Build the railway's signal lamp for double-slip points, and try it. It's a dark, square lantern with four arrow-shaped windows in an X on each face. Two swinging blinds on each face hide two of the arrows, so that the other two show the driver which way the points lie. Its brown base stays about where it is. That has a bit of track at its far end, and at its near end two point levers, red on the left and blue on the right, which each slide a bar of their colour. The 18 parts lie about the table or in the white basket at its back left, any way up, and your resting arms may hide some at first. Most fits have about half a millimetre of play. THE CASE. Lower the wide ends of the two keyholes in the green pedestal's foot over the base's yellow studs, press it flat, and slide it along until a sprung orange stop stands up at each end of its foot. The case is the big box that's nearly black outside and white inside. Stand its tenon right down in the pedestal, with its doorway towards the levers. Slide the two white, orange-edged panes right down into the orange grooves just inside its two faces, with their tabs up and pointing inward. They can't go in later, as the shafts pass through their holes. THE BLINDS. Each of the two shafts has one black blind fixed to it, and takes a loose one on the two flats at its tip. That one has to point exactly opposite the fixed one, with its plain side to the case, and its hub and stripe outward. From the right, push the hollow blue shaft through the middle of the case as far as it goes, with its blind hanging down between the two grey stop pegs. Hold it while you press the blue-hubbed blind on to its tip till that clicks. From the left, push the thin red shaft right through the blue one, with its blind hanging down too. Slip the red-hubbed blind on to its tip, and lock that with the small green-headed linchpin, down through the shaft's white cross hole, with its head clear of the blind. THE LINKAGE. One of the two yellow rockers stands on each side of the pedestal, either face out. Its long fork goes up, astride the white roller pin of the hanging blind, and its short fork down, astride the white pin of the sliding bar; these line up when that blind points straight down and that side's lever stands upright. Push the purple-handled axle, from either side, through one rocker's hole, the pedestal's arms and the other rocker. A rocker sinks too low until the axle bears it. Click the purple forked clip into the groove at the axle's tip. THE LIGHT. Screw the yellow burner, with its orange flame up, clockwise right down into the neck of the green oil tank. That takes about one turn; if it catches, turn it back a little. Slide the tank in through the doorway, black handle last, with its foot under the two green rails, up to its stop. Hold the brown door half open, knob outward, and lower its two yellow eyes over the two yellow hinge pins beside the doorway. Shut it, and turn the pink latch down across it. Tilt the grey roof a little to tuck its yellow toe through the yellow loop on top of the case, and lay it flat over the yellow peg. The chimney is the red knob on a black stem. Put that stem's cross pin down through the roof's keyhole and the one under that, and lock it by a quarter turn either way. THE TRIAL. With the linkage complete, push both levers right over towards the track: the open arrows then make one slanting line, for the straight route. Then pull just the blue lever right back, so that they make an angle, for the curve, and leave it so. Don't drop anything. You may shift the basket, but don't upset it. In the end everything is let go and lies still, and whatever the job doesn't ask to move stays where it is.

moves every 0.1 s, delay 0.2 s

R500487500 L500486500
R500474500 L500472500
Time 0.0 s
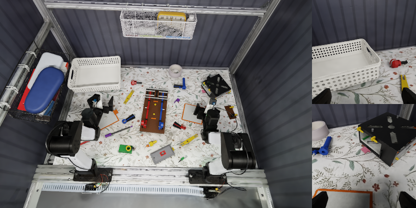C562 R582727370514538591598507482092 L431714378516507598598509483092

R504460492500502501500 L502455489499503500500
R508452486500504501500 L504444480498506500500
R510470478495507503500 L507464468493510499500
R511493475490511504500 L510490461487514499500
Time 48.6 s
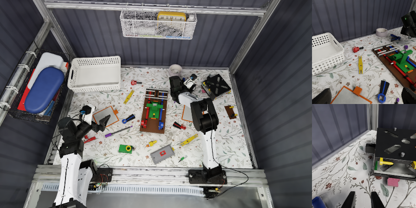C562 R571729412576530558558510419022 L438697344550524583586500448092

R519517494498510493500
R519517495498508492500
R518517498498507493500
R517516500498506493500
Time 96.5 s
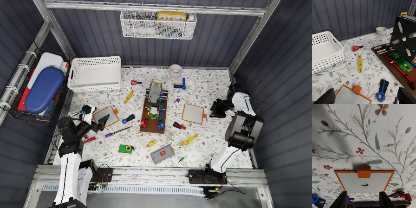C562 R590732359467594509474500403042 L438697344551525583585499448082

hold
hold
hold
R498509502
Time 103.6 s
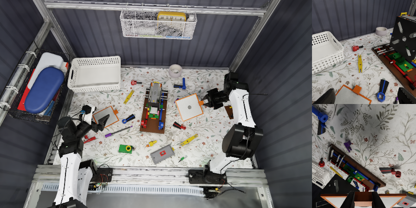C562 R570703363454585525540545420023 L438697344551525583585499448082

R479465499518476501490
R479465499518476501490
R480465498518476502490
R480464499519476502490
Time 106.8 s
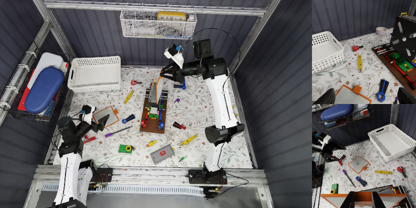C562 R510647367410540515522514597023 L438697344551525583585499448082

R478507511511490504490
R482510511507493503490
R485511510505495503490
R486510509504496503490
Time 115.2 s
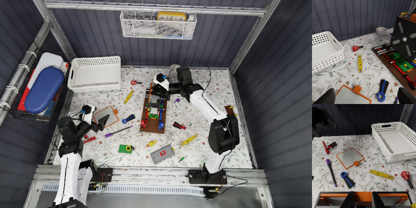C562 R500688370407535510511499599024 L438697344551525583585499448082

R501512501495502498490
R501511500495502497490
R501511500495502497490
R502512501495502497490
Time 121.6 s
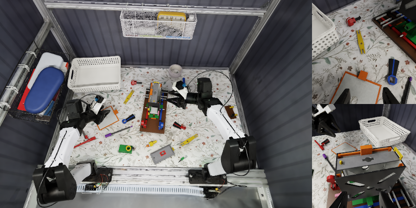C562 R525689360411533532534500594042 L438712356547562562577505436043

R535505489502520502500 L500526501484511513500
R532507489501518501500 L500523501486510512500
R534506489501519502500 L499525499485511512500
R535507489501520502500 L500527497483513512500
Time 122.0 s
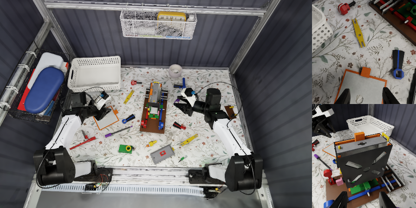C562 R535691355418531548550499586042 L438717360544574551570507429043

R532511489499518502500 L500523497485512510500
R534510488500519502500 L501525496484513510500
R536510487500520502500 L501526493483514511500
R532512488499518502500 L501522494484513510500
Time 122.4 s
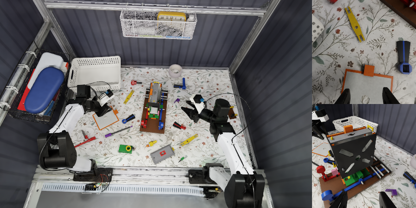C562 R544691351426528562564498577042 L438722363541583538562505421043

R530510488499517502500 L502525493487510507500
R527512490498515502500 L503525490490507505500
R528515489498515502500 L504525491491505503500
R524515490497513502500 L505523494493504502500
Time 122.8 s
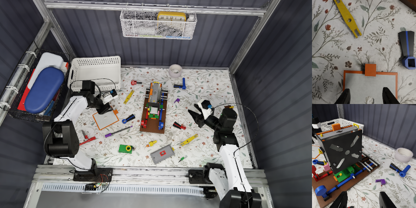C562 R555692346439525575577497564042 L439728365537589526553503415043

R515514493496509502500 L503518494494503501500
R512515494495508502500 L502512495496502501500
R511516495495507502500 L501508494496502501500
R512517494495508502500 L501508493496501501500
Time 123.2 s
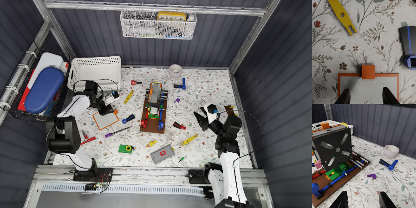C562 R560692344445523580582497557042 L440731365537590524552501414043

R512515495495507502500 L501508492495501501500
R511515495495507502500 L501508492495501501500
R511515495495507502500 L502508492495501501500
R510516494495506502500 L501506493496501500500
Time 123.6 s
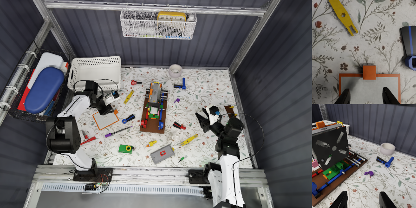C562 R563693343449523583585497553042 L440732365536590523551501414043

R507515495496505502500 L501503494
R505515497496504502500 L500501496
R502514497496502502500 L500501497
R502512498496502501500
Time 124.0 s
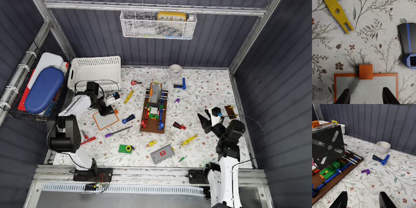C562 R564694342451523584586498550042 L440733364536591520550499414043

R502511498496502501500
R501511498497502501500
R502510498497502501500
R502507499498502501500
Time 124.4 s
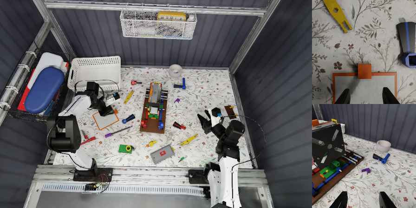C562 R565696341452524584587499550042 L440733364536591520550499414043

R501502500
hold
hold
hold
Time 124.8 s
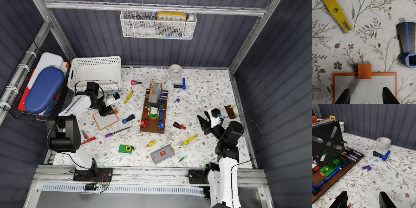C562 R565697341453525585587501548042 L440733363536591520550499414043

hold
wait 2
L503508504
L505515507501498500500
L505516508
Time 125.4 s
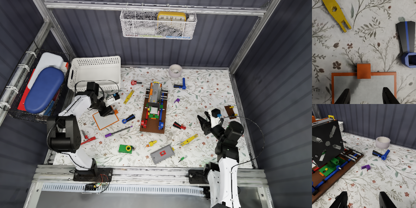C562 R565697341453525585588501548042 L440734363536591520550499414043

L507517508
L506514509
L505513509
L503510508
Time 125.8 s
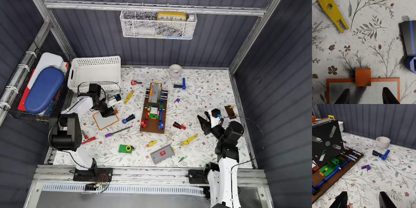C562 R565697341453525585588501548042 L442739364537591520550498414043

L503509507
L503509506
L503510506
L503511505
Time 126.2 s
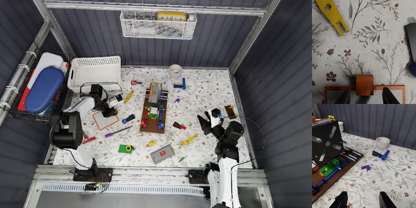C562 R565697341453525585588501548042 L443741365537591520551499414043

L503511506
L502508505
L501505504
L500503503
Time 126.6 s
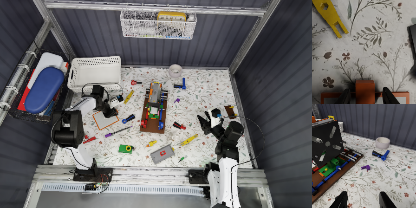C562 R565697341453525585588501548042 L444744366537591520551499414043

L500503503
L500503502
L500503502
L500503501
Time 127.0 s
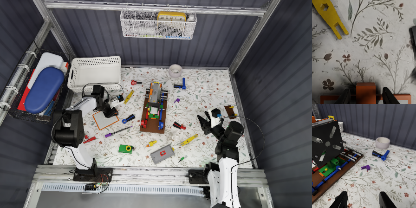C562 R565697341453525585588501548042 L444744366537591521551499414043

L499503501
hold
hold
hold
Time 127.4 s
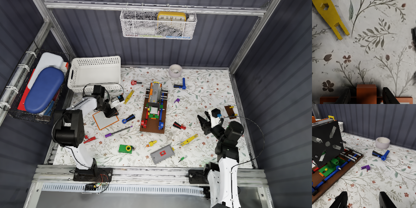C562 R565697341453525585588501548042 L444745367536591521552499415043

hold
hold
L500499500500500500480
L500499500500500500480
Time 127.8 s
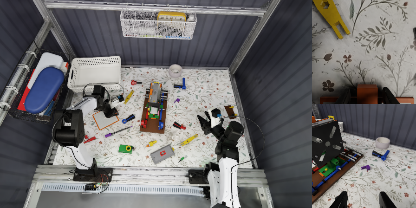C562 R565697341453525585588501548042 L444745367536591521552499415039

L500499500500500500489
hold
hold
hold
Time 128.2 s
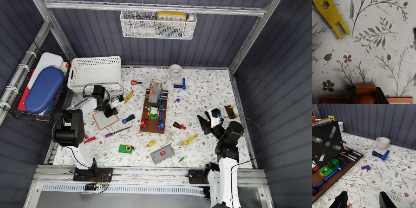C562 R565697341453525585588501548042 L444745367536591521552499415024

L500499500500500500476
L500499500500500500476
L500499500500500500477
hold
hold
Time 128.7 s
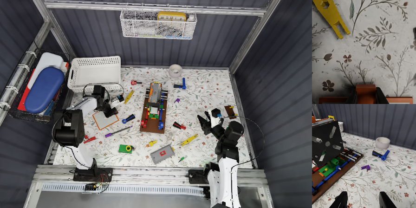C562 R565697341453525585588501548041 L444745367536591521552499415024

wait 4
R486496499496501503493 L502490500
R471493499493502506493 L503481500
R462490498491503508495 L504473500
R466486500489508510492 L511462503503502495490
R472481504489513511492 L516454504506503491490
R474480505489514511500 L521453503507504487490
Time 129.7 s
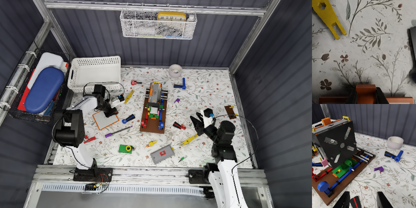C562 R549695339446527579584510554031 L445740366536591519551497414024

R475482507488515511493 L527452502508505484490
R475484508487516511493 L531452501508507481490
R475484508488516510500 L531452502508507481490
R474483508489515511500 L532449503509507479490
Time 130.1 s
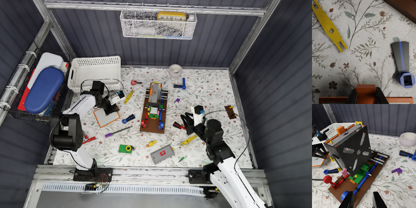C562 R536691338446532578584525548022 L451730366547585521548495412024

R473481507489515512500 L533448503510507479490
R474480507490514512500 L533448502510507479490
R471479506490513512500 L533447502510508479490
R469478506490513512500 L533445503510508478490
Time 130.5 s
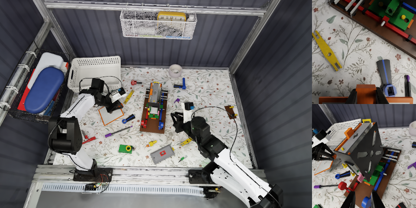C562 R524690338447537576584536540022 L458721366560577522543492410024

R469479505490512512500 L532446503510508478490
R467481505490512512500 L533444502511508478490
R467483504489512512500 L533442502512508477490
R467483504490511511500 L532442503513507478490
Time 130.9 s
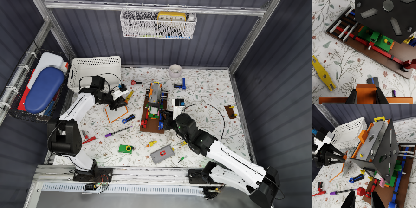C562 R512686339448540576582549530022 L466711366573565521536489408024

R469485505491510510500 L530441504513507478490
R473486505492509509500 L528443504513507479490
R477488505493508507500 L525447503512507481490
R481490504494507506500 L521450503512506483490
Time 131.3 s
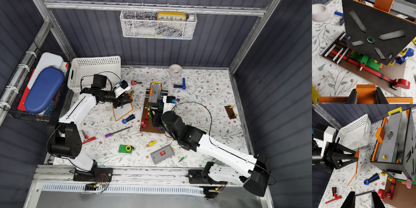C562 R499682339448543574577560519022 L475701366585550520530487405024

R489492503496506504500 L515457502511505487490
R493495505498505502500 L512460502511505488490
R494496507500504501500 L511462501511504489490
R493496509501504500500 L511463500510504490490
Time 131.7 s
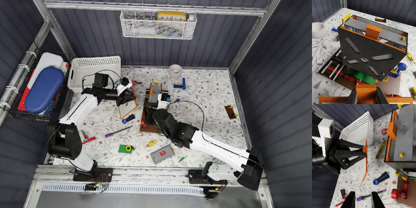C562 R495681340449544574575564514022 L479695366589541519526487404024

R493495509501503500500 L511465499510504491490
R493492509502503501500 L510467499510505491490
R493491509502503502500 L509468499510505491490
R493491509502503502500 L508468499510504491490
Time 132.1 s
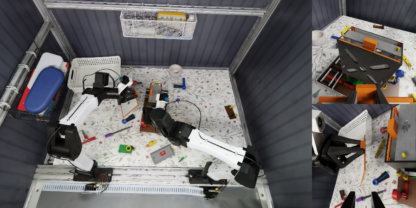C562 R493683341450546573576564513022 L481692367591537519525487404024

R494490509502503502500 L507470498509504492490
R496489508503503502500 L506473498509504494490
R497488507503503502500 L504476497508503495490
R498489506503503502500 L503478497508503495490
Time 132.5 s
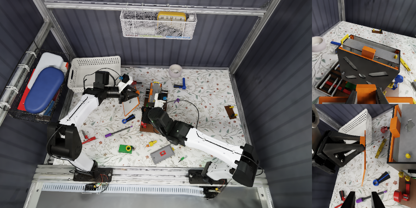C562 R492684342450546573576563513022 L483690367593533518523488404024

R498489506502503502500 L503478497508503495490
R498489506502503502500 L502478497508503496490
R499491505502502501500 L502482497507503497490
R500495503 L501488498505502498490
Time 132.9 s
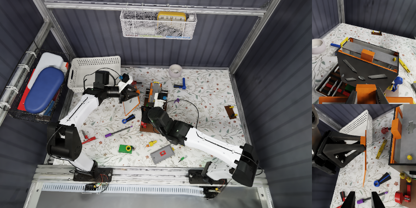C562 R491681343450544575575564512022 L483686367594530518522490403024

R500499502 L501493500503501499490
L500497501
L500498501
hold
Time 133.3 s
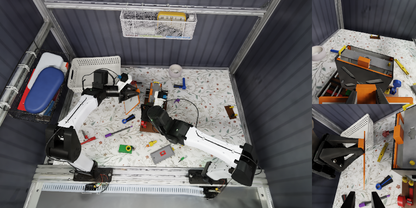C562 R491681344451543576576564512022 L484684366594528518520492402024

hold
hold
hold
hold
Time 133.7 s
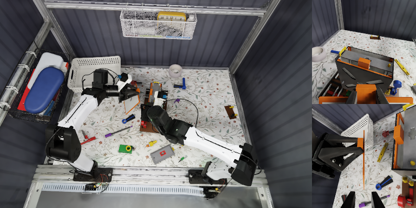C562 R491681344451543576576564512022 L484684366595527518520493402024

R495505507
R492508513499500500500
R490508513
R490507512
R490504509
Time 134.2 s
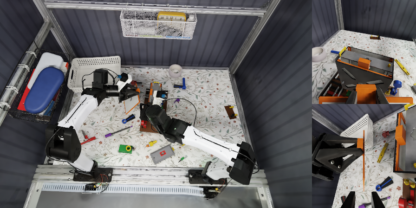C562 R489683347453545576577563510022 L484684366595527518520493402024

R490502508
R492502506
R492502505
R493501505
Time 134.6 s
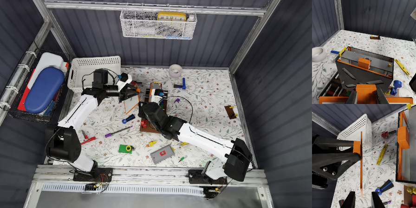C562 R488685350453545576576564510022 L484684366595527518520493402024

R492502505
R492503506
R492503506
R493502504
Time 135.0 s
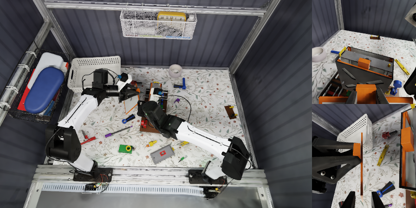C562 R486686351452544576576564510022 L484684366595527518520493402024

R495501501
R496499499
R497499499
R497500499
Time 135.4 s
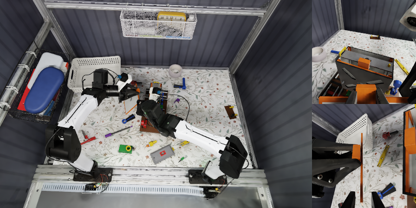C562 R486686353452544576576564511022 L484684366594528518520493402024

R497500499
R497500499
hold
hold
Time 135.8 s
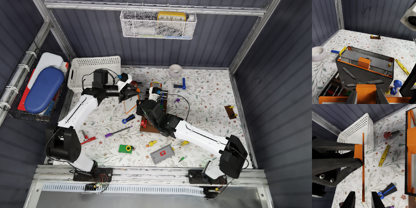C562 R485686352451544575575565512022 L484684366594528518521493402024

hold
hold
R501501501500501500484
R501501501500501499484
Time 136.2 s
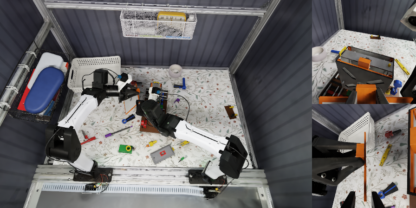C562 R485686352450544575575565512018 L484684366594528518521493402024

R501501500500501500493
hold
hold
hold
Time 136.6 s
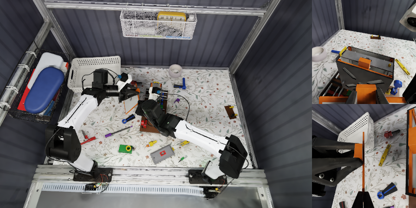C562 R485686353451544575576564512003 L484684366594528518521493402024

R500499501500500500496
R500500501
R500499501
R500499500
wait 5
L500501500500500500519
L500500500500500500519
L500501500500500500518
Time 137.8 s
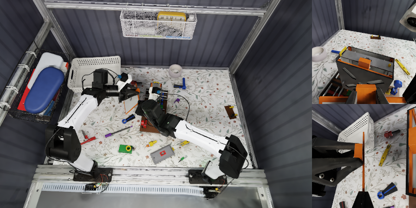C562 R485686353451544575576565512002 L484684366594528518521493402024

hold
hold
hold
hold
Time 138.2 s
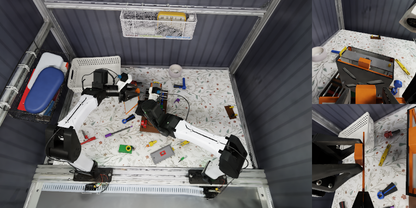C562 R485686353451544575576564512003 L484684366594528518521493402042

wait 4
L491498499
L483496498
L484496497
L482493496
L483492495
L483492494
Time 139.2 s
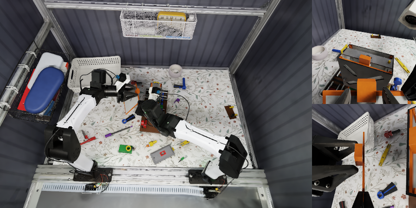C562 R485686352451544575576564512003 L481684366594528518521494402042

L487494495
L489495495
L490495495
L488494496
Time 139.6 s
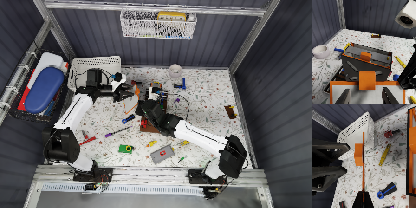C562 R485686352451544575576564512003 L477682365594529518521495402042

L488494496
L488494496
L490495496
L493495496
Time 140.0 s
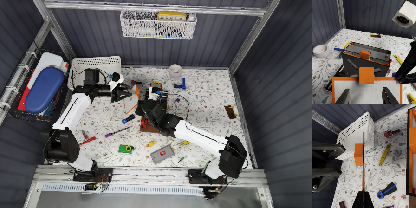C562 R485686352451544575576564512003 L474681365594529518521495402042

L495497497
L496497497
L496497498
L496497499
